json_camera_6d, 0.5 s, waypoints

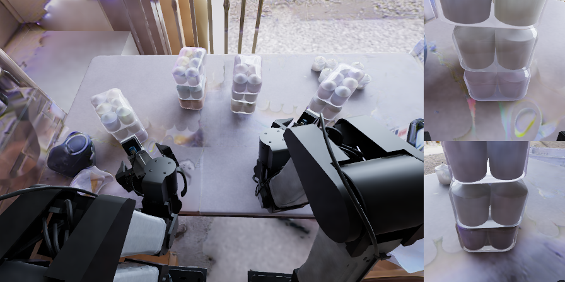R 249 -26 579, 68 -53 50, 72 59 -37, 92. L -183 39 568, -51 -52 69, 83 -49 25, 93. Camera 560, -4 -48 -88
{"right": {"position": [0.249, -0.026, 0.579], "rotation": [0.095, -0.610, -0.786, 0.723, 0.585, -0.367], "gripper": 0.092}, "left": {"position": [-0.183, 0.039, 0.568], "rotation": [-0.208, -0.703, -0.681, 0.834, -0.491, 0.252], "gripper": 0.093}}

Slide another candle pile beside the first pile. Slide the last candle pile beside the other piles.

{"right": {"position": [0.275, -0.048, 0.612], "rotation": [0.108, -0.622, -0.775, 0.739, 0.572, -0.356], "gripper": 0.093}, "left": {"position": [-0.199, 0.021, 0.601], "rotation": [-0.190, -0.681, -0.707, 0.836, -0.490, 0.247], "gripper": 0.094}}
